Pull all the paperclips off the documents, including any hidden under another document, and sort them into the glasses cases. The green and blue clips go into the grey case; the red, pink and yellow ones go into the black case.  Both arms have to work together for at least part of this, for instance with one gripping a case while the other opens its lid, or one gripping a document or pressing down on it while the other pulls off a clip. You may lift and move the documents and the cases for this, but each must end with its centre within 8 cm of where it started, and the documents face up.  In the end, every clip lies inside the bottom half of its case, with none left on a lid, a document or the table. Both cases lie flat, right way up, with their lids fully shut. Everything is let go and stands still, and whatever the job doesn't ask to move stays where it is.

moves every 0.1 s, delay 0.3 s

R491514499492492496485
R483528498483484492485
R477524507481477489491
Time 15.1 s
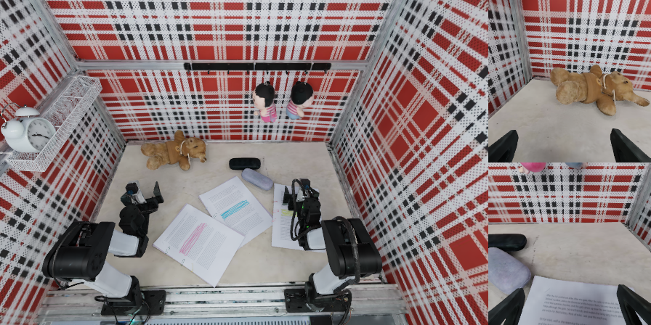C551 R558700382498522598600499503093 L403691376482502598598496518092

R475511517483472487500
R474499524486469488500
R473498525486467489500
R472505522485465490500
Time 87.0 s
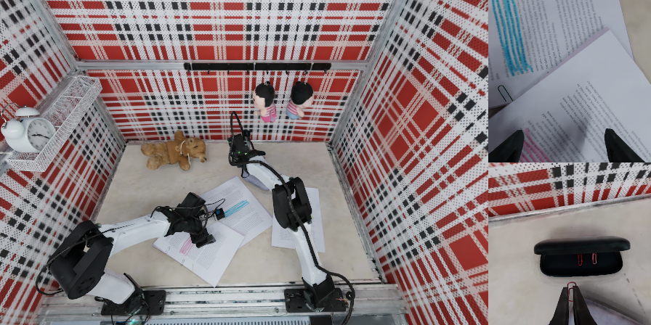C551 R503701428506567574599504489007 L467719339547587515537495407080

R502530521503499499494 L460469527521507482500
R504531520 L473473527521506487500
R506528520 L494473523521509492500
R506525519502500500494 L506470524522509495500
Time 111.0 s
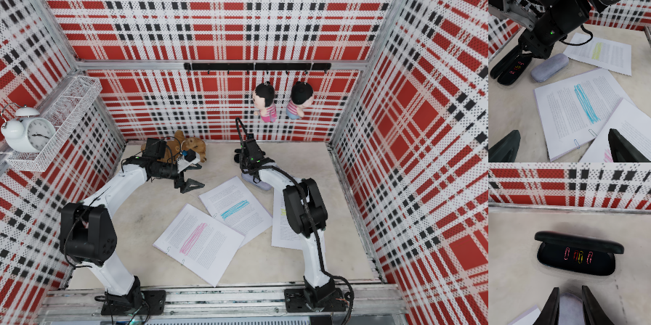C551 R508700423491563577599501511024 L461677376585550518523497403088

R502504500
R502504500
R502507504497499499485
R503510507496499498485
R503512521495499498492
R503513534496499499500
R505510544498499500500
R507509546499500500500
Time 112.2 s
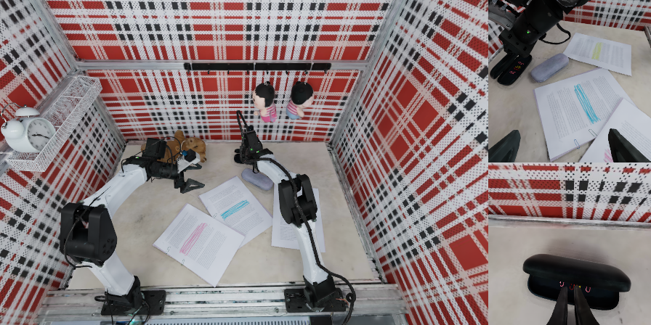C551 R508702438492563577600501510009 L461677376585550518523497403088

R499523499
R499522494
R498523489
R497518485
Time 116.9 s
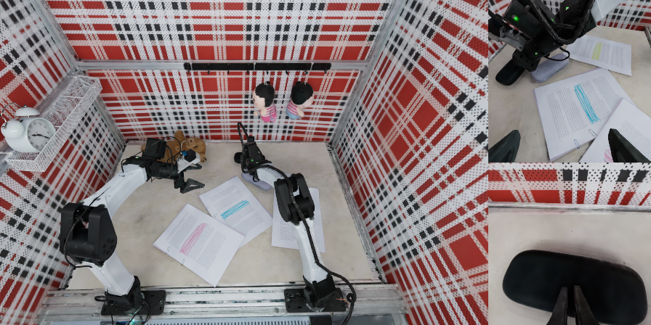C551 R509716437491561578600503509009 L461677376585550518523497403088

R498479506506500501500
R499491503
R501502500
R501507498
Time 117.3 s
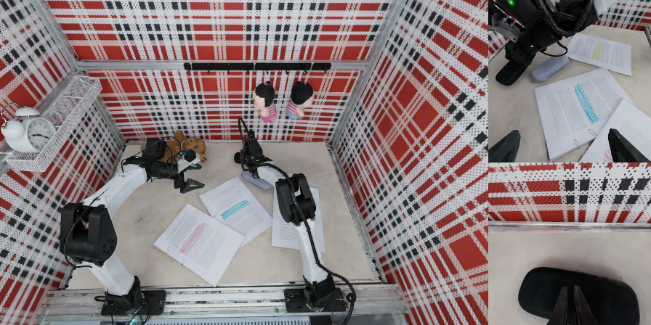C551 R508707440489554583599505510009 L461677376585550518523497403088

R501507498
R501507498
R500507498
R500507498
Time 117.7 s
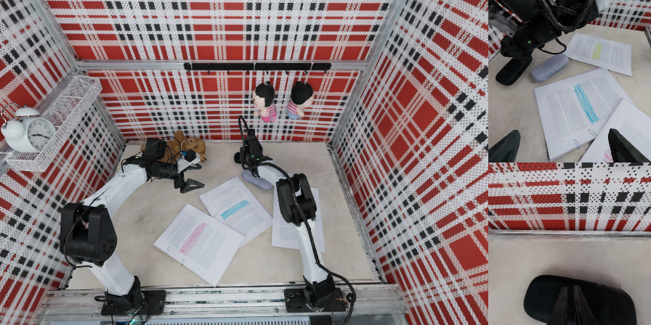C551 R507705441489552585599505510009 L461677376585550518523497403088

R500507498
R500507498
R500507498
R500507498
R497499493500493500540
R493492487502485501540
R501481469503477501540
R509462459507472502539
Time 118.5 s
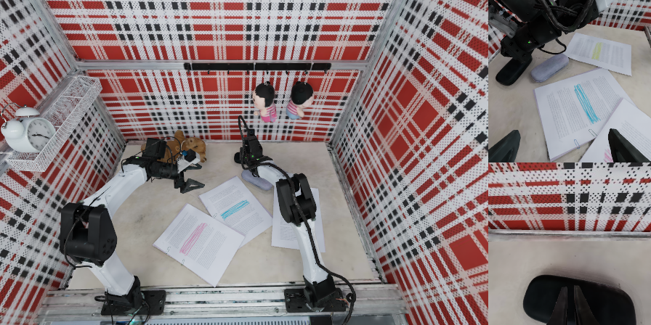C551 R507705441489552585599505510018 L461677376585550518523497403088

R521452449512469503529
R529450446516468505511
R532467442518468504500
R531483439518467503500
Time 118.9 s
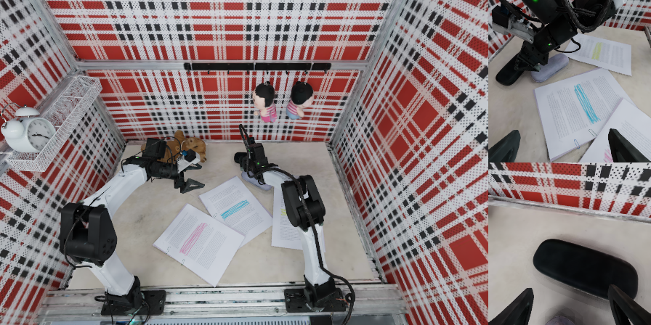C551 R509707427474557578595504530081 L461677376585550518523497403088

R529504443516472502500
R529515447514476502500
R520522462510482502500
R511526474507487502500
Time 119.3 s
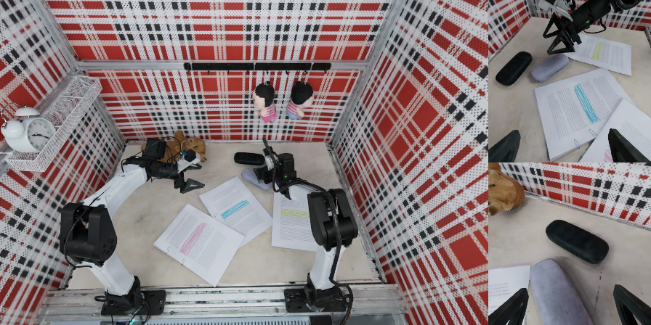C551 R524702408453548574585502552086 L461677376585550518523497403088

R499517490506490502500
R494518496503492502500
R495514498501495502500
R497507498501496502500
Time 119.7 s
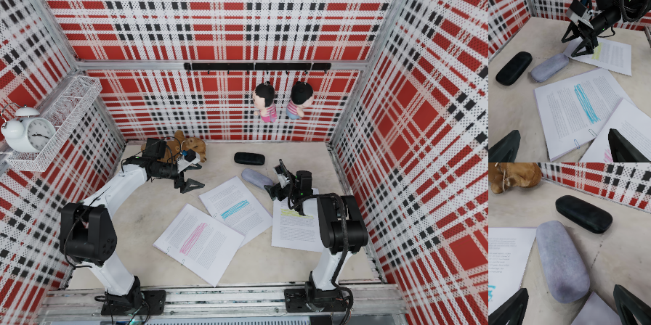C551 R532711395443545569577500563086 L461677376585550518523497403088

R498504498501497502500
R498505497500497502500
R499506497499498502500
R499507496499498502500
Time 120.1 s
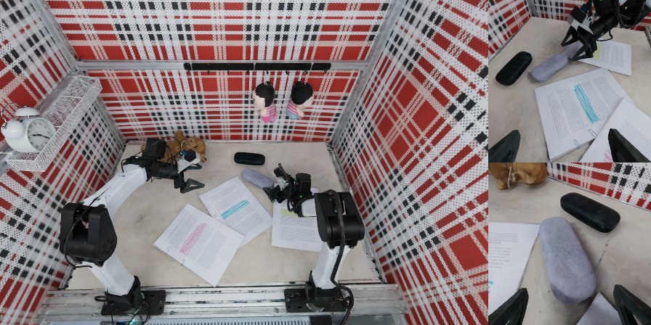C551 R531713395441543568575499566086 L461677376585550518523497403088

R500507496
R501505497
R501502499
hold
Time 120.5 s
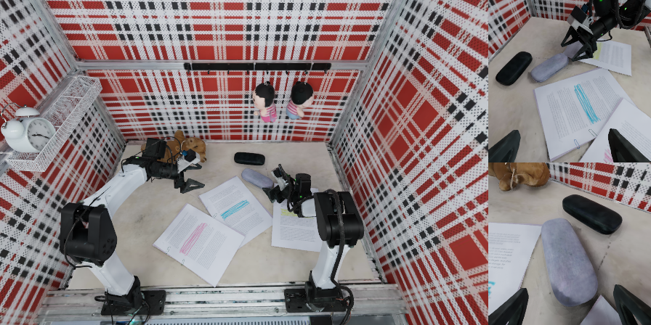C551 R531714395439542567574499567086 L461677376585550518523497403088

hold
hold
hold
hold
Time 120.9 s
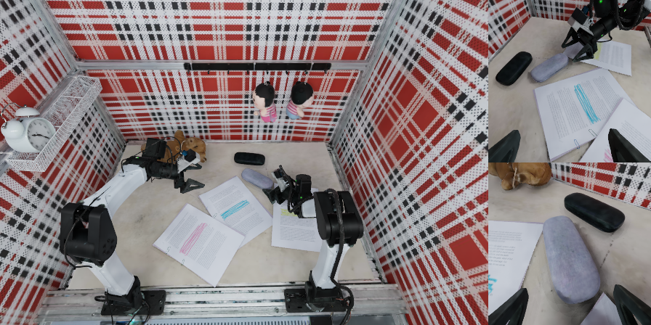C551 R531714394438542567574500568086 L461677376585550518523497403088

R500502503501500500500
R499503506502500500500
R498512510
R496518513501499500500
R495518515
R493514516503499500500
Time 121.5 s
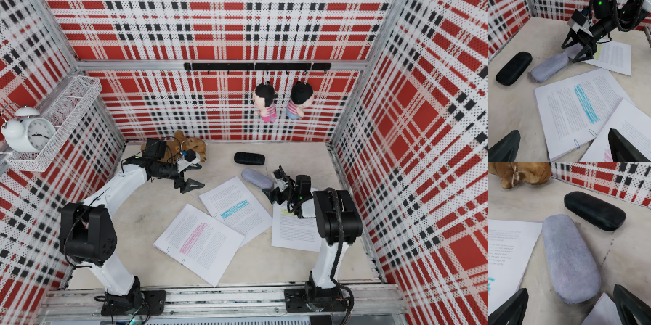C551 R531716395438542567574500568086 L461677376585550518523497403088

R493507513504499500500
R494504511504499500500
R496505506
R496507503
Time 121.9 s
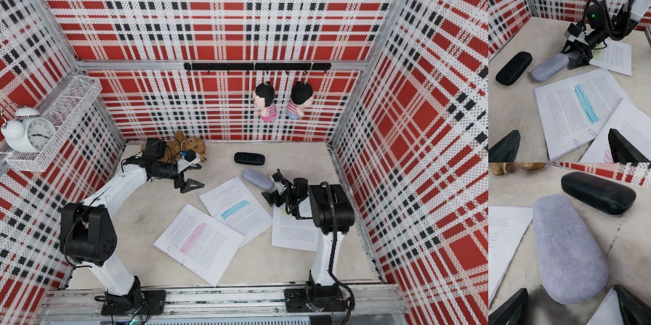C551 R531725397438543566573502568086 L461677376585550518523497403088

R497507502
R497507501
R497507501496500499500
R498507501496500499500
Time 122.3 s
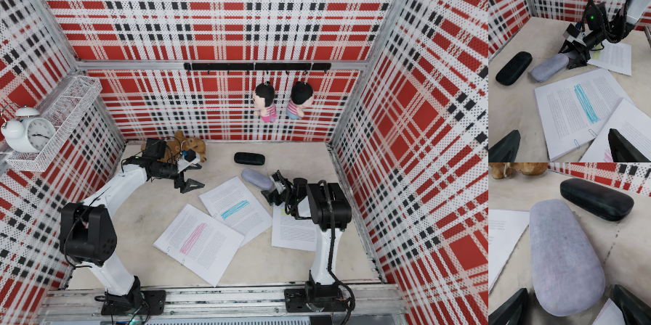C551 R530725399437540567573499568086 L461677376585550518523497403088

R498507501496500499500
R498507500496501499500
R498507500497501499500
R498507499497501499500
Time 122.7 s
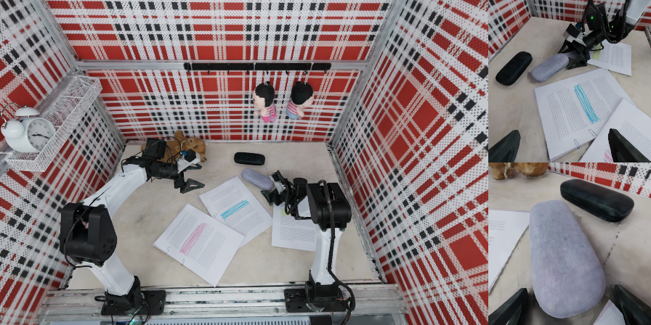C551 R530725399437540567573499569086 L461677376585550518523497403088

R499507498497501499500
R500506498
R500506497
R500506497
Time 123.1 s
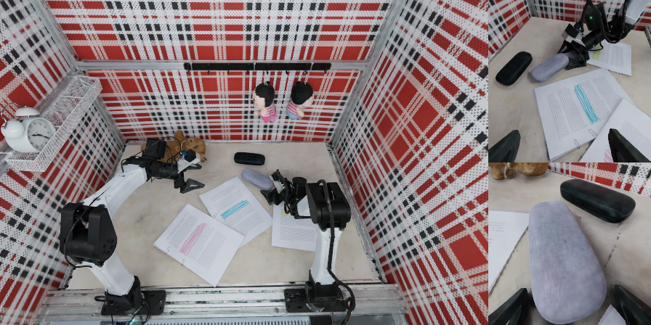C551 R529725399437540567573500569086 L461677376585550518523497403088

R500506497
R500506497498500499460
R499505497498500499460
R500504498499501499460
R500503498499501499460
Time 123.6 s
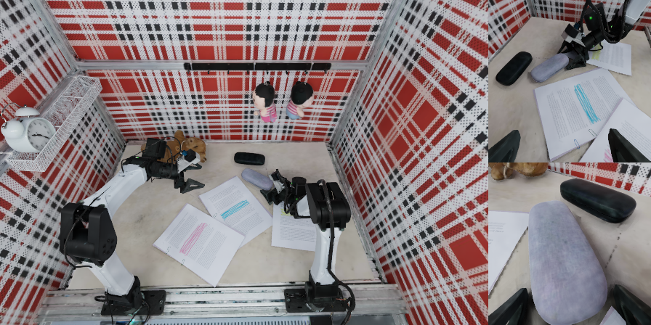C551 R529725399437540567573500569077 L461677376585550518523497403088

R500505497497501499460
R500508495495501499460
R500504492493500499490
R500500490490500499490
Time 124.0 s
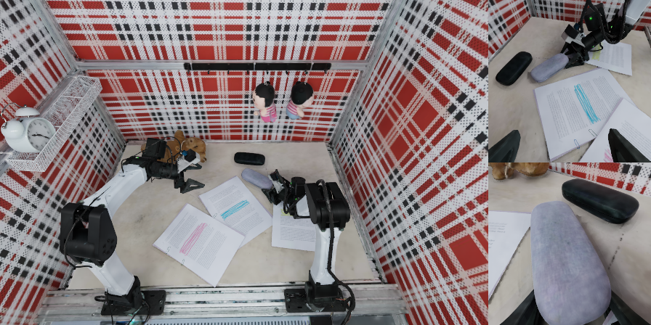C551 R528725399437540566572500569060 L461677376585550518523497403088

R500484489490500499490
R500468488491500500490
R497446489496496500490 L500500501
R492426493503492502490 L500499502
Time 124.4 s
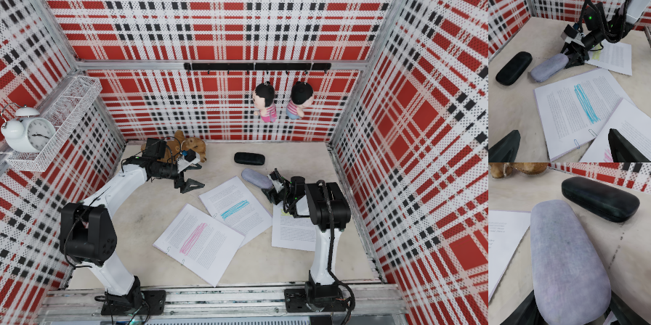C551 R528725399438543565573501568060 L461677376585550518523497403088

R484418493511482503490 L503498507501498500500
R476416492516474505490 L506497511503497500500
R470435482515465506490 L517502513503497499500
R467453472512460507490 L526509514503498499500
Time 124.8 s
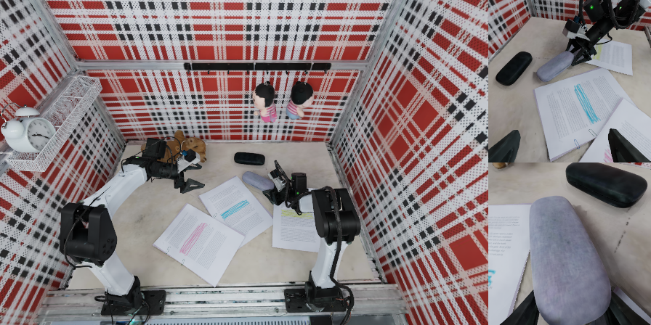C551 R529719393439555557573509568060 L462677376585550518523497403088

R467461474512460508490 L532520512
R468463480512461509490 L534530512499499500500
R472466490513469509490 L531532511497499501500
R476469495512476509490 L528529511498499501500
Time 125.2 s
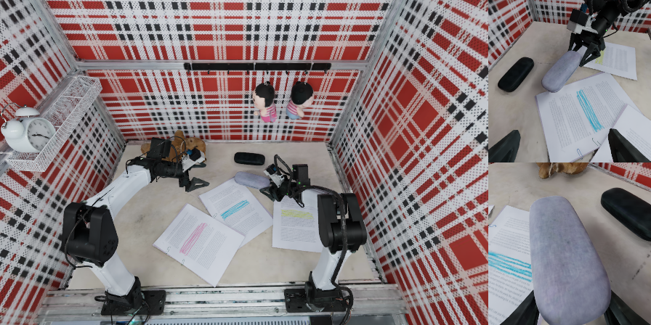C551 R522709388425553540552508585060 L467677378585548520523500403088

R483470496511484509490 L521521509
R488469501511489509490 L515516508499498500500
R492469504511492509490 L508512507
R493469506511494509490 L503511507
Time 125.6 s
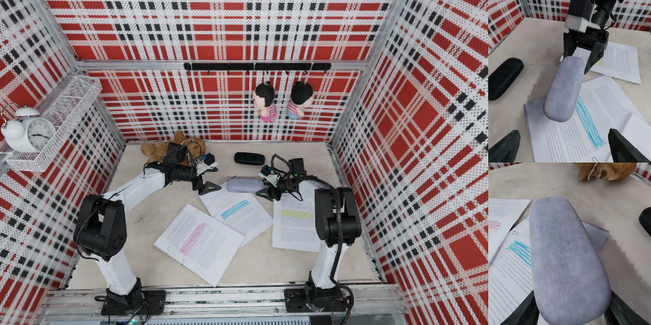C551 R516707384417551521528508596060 L478685379585549517521498402088

R493469507511495509490 L501510506
R493469507511495509490 L501510505
R494471507510496509490 L501510505
R495474506509497507490 L500510504
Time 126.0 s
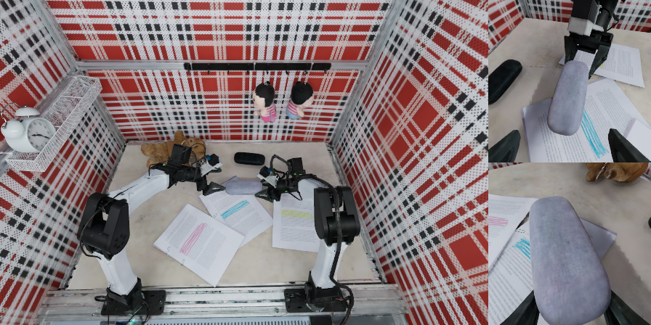C551 R515707382416551517524507597060 L480686379586549517521498402088

R497480503506498505490 L500509503
R498486501504499503490 L500505502
R500489501503499502490 L500502501
R500493501
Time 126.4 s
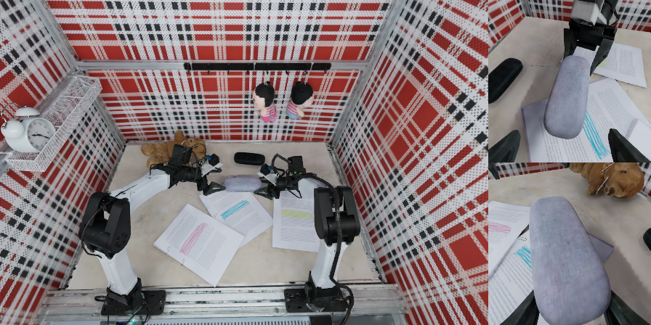C551 R513703384412545517521503598060 L480688380585549518522497403088

hold
hold
R501503499
R501502499
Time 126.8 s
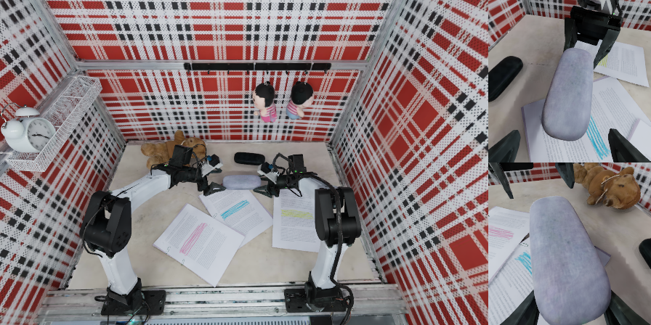C551 R513699384411542517519500598060 L480688381585549518523497403088

R501502499
R501502499
R501502499
R500502499
R500502499
R501502499
R501502500 L503501502501500502500
R501502500 L506503503501499503500
L514505504502500504500
L519504505503501503500
L521502506503501502500
L519499507503501501500
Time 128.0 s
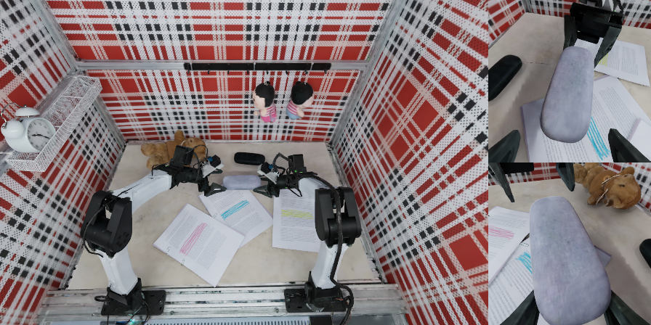C551 R513699384411542517519500598060 L481690380584551518523497403088

L513495508503500500500
L509493509504500500500
L505491509503499499500
L503490508503499499500
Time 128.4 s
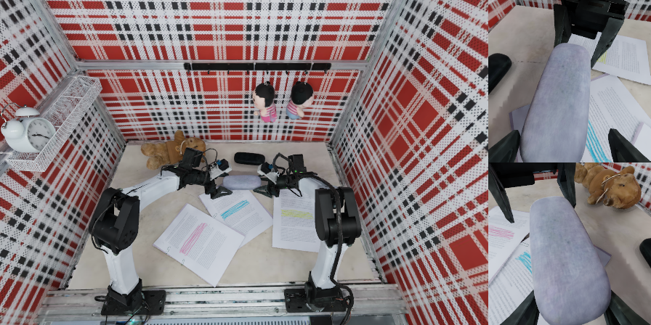C551 R513699384411542517519500598060 L488694379583554515520497402088

L503491507503499499500
L503491507503499499500
L503491507503500499500
L502492506
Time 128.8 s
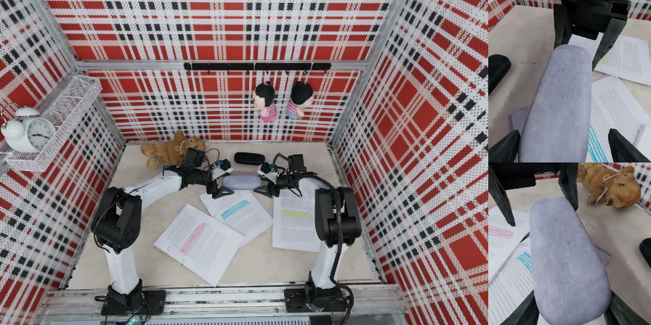C551 R513699384411542517519500598060 L489694380583554516520497402088

L501495504
hold
hold
hold
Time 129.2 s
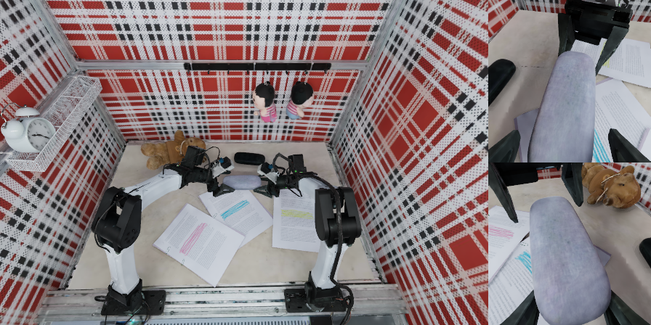C551 R513699384411542517519500598060 L489692381583553517520500402088

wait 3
L500501499500500500460
L499502499500500500460
L498503500500500500460
L498504500500500500460
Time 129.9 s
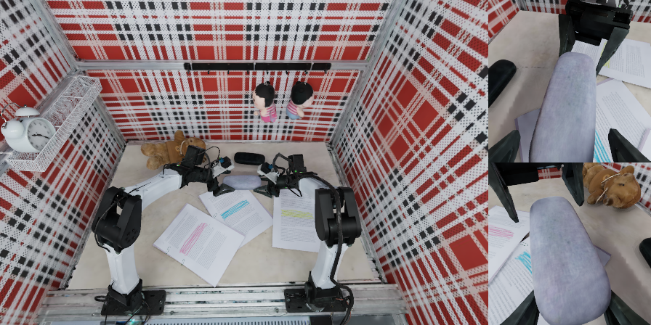C551 R513699384411542517519500598060 L489692382583553517520500402079

R500500501 L498504498499500500460
R500499502501501500490 L499505496498501500460
R500498504504501500490 L498506493494501500490
R499497506506501500490 L498508490490501501490
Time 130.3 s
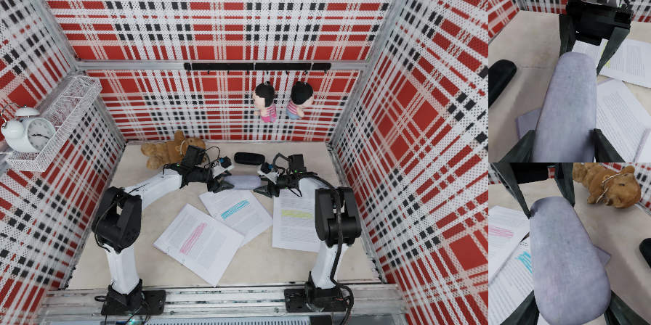C551 R513699384411542517519500598060 L489692382583553517521500402057

R500497507510501500490 L497507489485501501490
R500497508514501501490 L497506487480501501490
R501498509518501500490 L497504487475500500490
R500495510522500500490 L497500487471499498490
R500492510524500500490 L496496487470498498490
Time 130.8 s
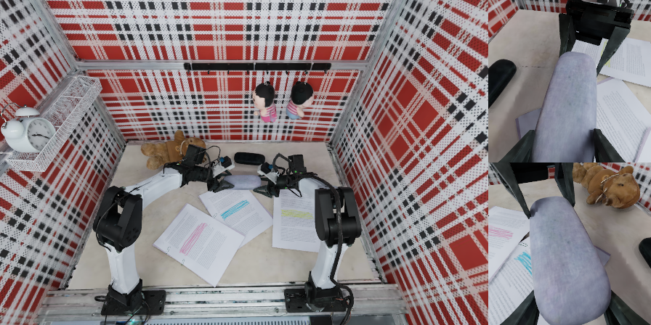C551 R513700384411542518520501598060 L489692382582555516519499402057

R500492510525500499490 L496496487469498498490
R500493509524500499490 L496496487469498498490
R501494509523500499490 L497496488469498498490
R501496507521500499490 L497496491471498497490
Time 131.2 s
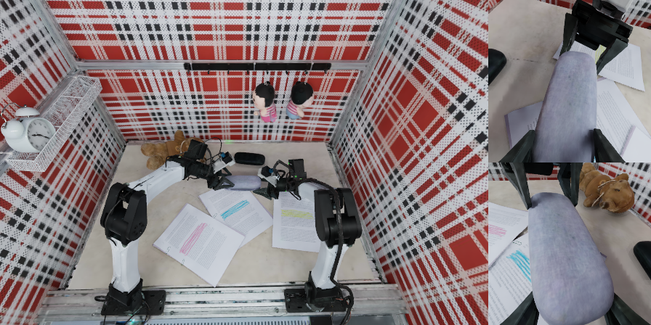C551 R513701384410538522521491597060 L489692383582557507520484403057

R501498506520500499490 L497495494474498497490
R501499504516500499490 L498495495478498497490
R501500502514500499490 L498495496482498497490
R500499501511499499460 L497496494486498497490
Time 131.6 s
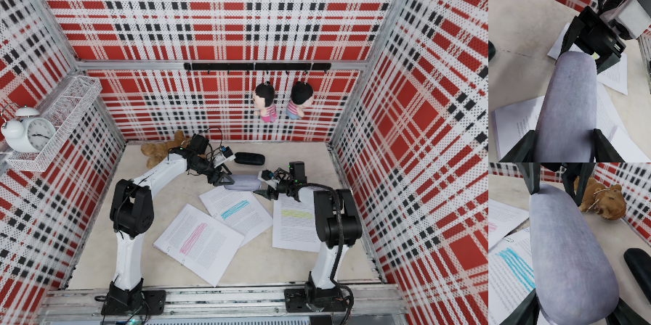C551 R513702385410535528521479595061 L490691384582557498520467408057

R500499501508499499460 L497498494490498498490
R500499501505500499460 L497498494492499498490
R500500501504500500490 L497499495493499498490
R500500500504500500490 L497499495493499499490
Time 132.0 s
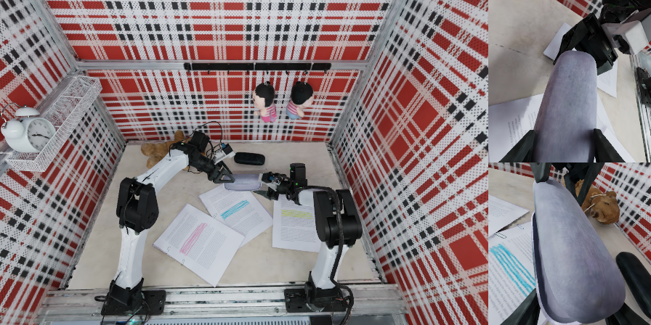C551 R513702386411532531521470593060 L490690385583555492521457412057

R500500500503500500490 L497499495493499499490
L497499495494499499490
L498500496495500499490
L499500497497500499490
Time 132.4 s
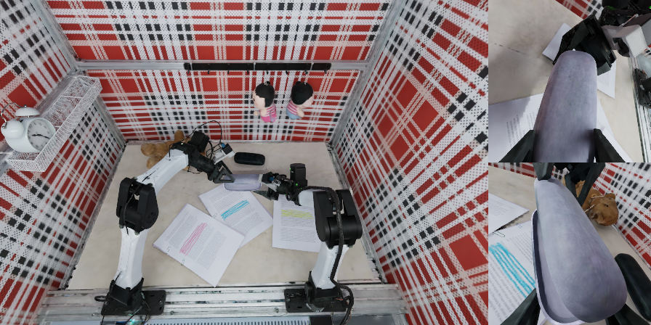C551 R513702386411532532521467592060 L490689384583555492521455413057

L500500498
L501500498
L501501498
L501501498
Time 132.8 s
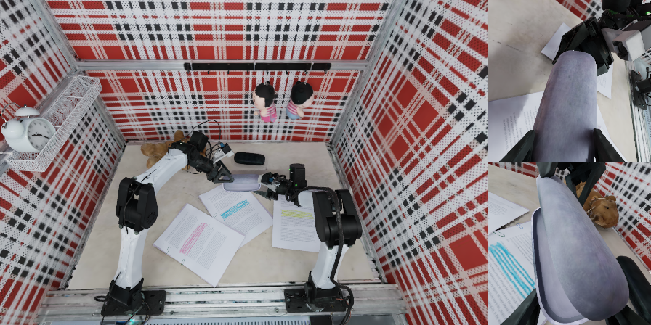C551 R513702385410531531520465592060 L489689384584554491521452415057

L501501498
L501501498
L501501498
L501501498
L501501498
L501501498499501500524
L501501498500501500524
L501500499500500500522
L500502503
L500501504
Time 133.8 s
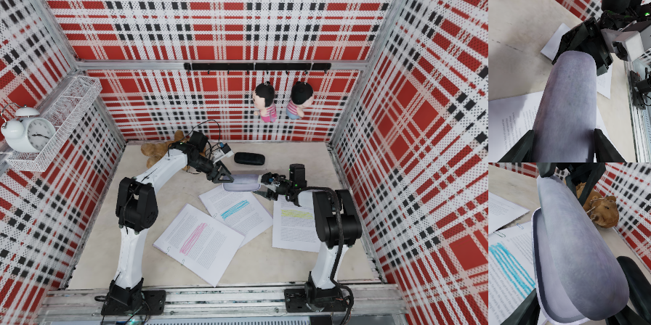C551 R513702385410531531520466592060 L489689383584553490521450416069

L500500505503499501500
L498500502503500501500
L496501499502501501500
R500499500 L486501496501501503500
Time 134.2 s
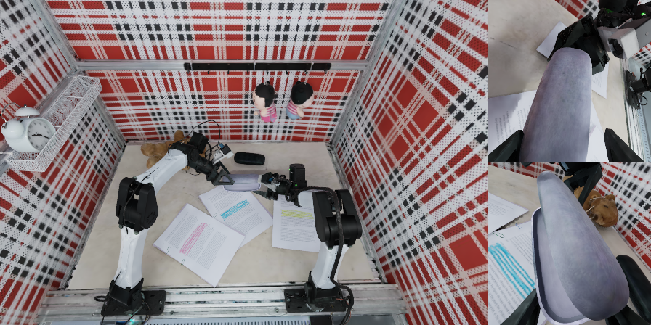C551 R513702385411531532521466592060 L489689383585552488520448417080

R500499501 L476501495500501505500
R501498505499503500490 L459503492496495511500
R503498509497506501490 L446504490493490517500
R510499515492514502490 L443508472489485526500
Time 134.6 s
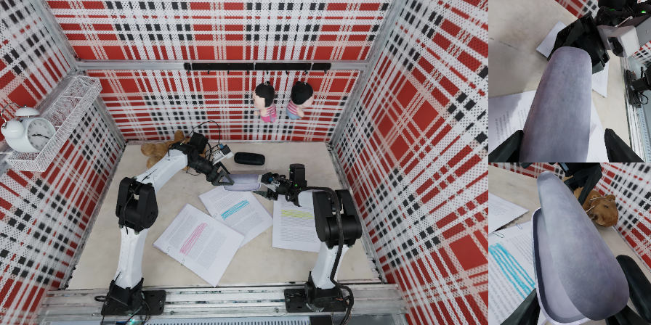C551 R513702385411531532521466592060 L488690382584552488520449417080

R516501519488521503490 L446507455487483533500
R524505522483529505490 L451510438486479538500
R530508523480534506490 L454515432486476540500
R532502525482535506490 L455523429489472542500
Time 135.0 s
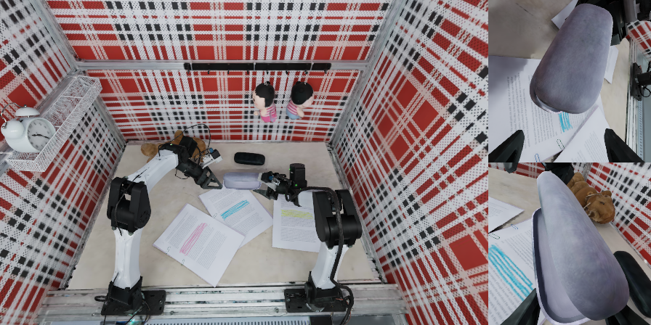C551 R514702388412532536527470592060 L474695378576564489536444426080

R532494527486534507490 L455528433493469542500
R526492526493528506490 L454530436499467541500
R521494524497523505490 L454529439504466539500
R515510517500516503490 L458528440508471534500
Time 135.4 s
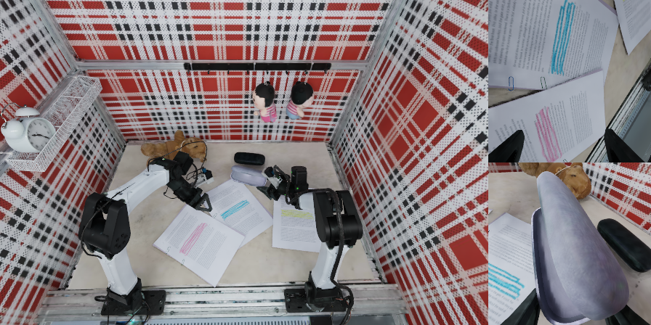C551 R520707393424539552553490584060 L463701353551585487568451446080

R510524512500511502490 L463527441510476530500
R507540506499507501490 L471521456510484523500
R505548501497504501490 L477515470510489517500
R503539500498503500490 L484506492509491511500
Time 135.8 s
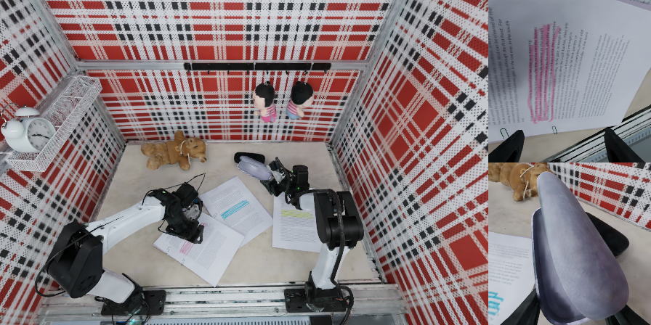C551 R525707399434540564569497572060 L453712326519598491591479465080

R503527502 L488501503508493507500
R503514504502502500490 L491497508507495504500
R502509504503502500490 L492497507506497504500
R502506503 L492497506506498504500
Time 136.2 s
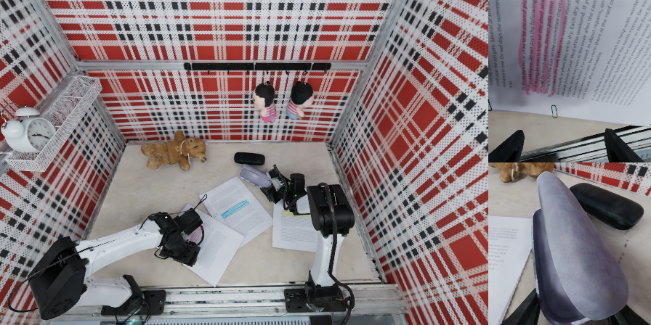C551 R526722398436544563571502570060 L448718313505600495596494471080

R502505502 L492497505505498504500
R502505501 L493497504504499503500
R502505501 L495498502502500502500
R502505501 L496500500
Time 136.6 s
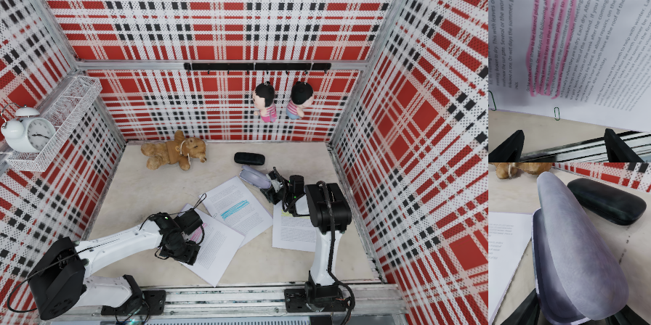C551 R526724398437543564572501570060 L448718314504600498597496474080

R502506501 L497500499
R502505500 L498500498
R501503500
hold
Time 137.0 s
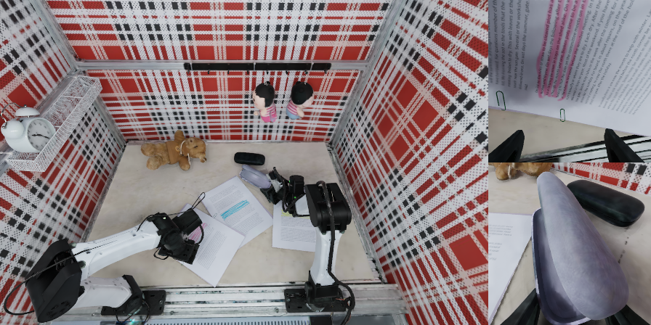C551 R527724399437542565572501570060 L447717316502600501597498475080

hold
hold
hold
hold
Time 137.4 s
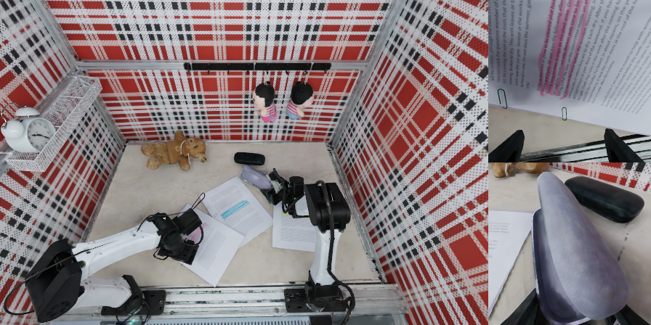C551 R527725399438543566573501569060 L446717315501600501597499475080

R500500500500500500533 L501499500500500500460
R500500500499500500533 L501499500500500500460
R500500500500500500528 L501499500500500500464
R500501500 L501500501500500499484
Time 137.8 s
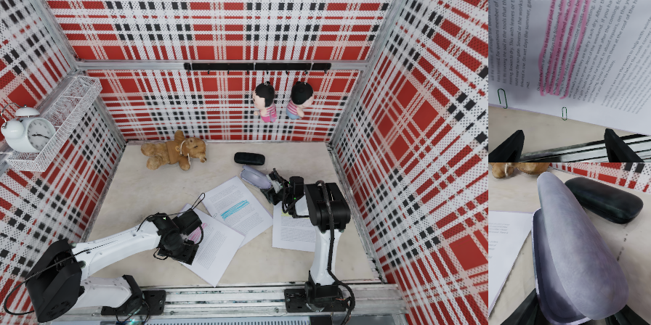C551 R527725399438542566573500569061 L446717315501600501597499475071

R500500501 L501500501500500499492
R501499502499499500500
R502499502
R503498501498498500500
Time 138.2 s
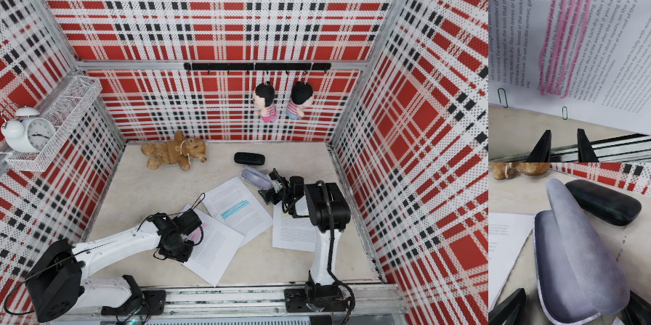C551 R527724399438542566573500569091 L446717315501600501597499475026

R508496496497497500500
R511494491496497500500
R520490484494498499500
R525484479493500499500
